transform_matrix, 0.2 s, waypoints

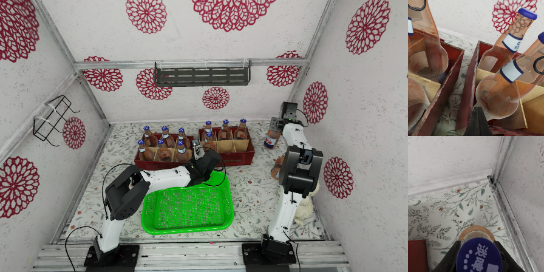R 558 -456 180, 71 -19 -67, -25 -97 0, 39. L 411 -52 142, 92 2 -40, 14 -95 26, 0. Camera -128 -63 865, 67 0 -74, -1 -100 -1
right matrix: 0.652 -0.254 0.714 0.558 -0.171 -0.967 -0.188 -0.456 0.738 0.000 -0.675 0.180; gripper: 0.039
left matrix: 0.376 0.140 0.916 0.411 0.298 -0.954 0.023 -0.052 0.877 0.265 -0.401 0.142; gripper: 0.000

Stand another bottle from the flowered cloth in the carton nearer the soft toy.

right matrix: 0.611 -0.254 0.749 0.563 -0.159 -0.967 -0.198 -0.458 0.775 0.002 -0.632 0.195; gripper: 0.000
left matrix: 0.426 0.136 0.894 0.407 0.255 -0.967 0.025 -0.050 0.868 0.217 -0.447 0.123
